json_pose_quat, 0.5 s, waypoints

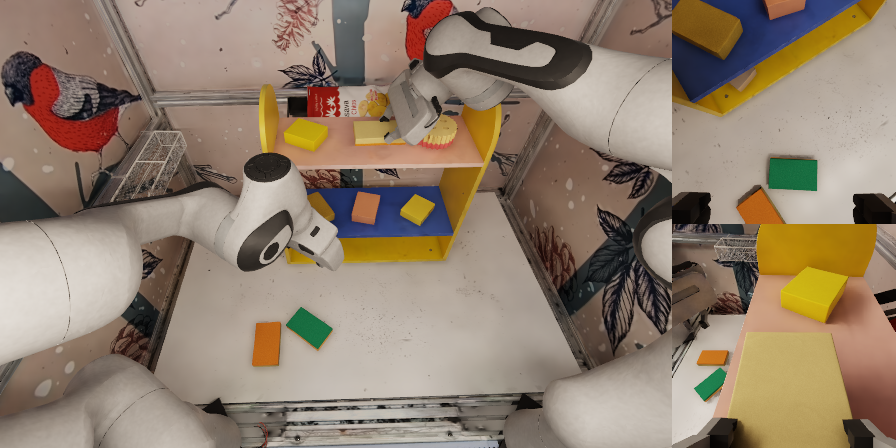R 561 -46 458, -3 64 -77, 100 4 0, 57. L 328 146 304, 14 -10 -98, -56 -83 0, 78. Camera -88 73 894, 64 0 -77, -1 -100 -1
{"right": {"position": [0.561, -0.046, 0.458], "rotation": [0.246, -0.651, -0.679, -0.235], "gripper": 0.057}, "left": {"position": [0.328, 0.146, 0.304], "rotation": [0.024, 0.952, -0.293, 0.083], "gripper": 0.078}}

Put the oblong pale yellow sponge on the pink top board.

{"right": {"position": [0.592, -0.039, 0.439], "rotation": [0.246, -0.652, -0.677, -0.236], "gripper": 0.053}, "left": {"position": [0.328, 0.146, 0.305]}}
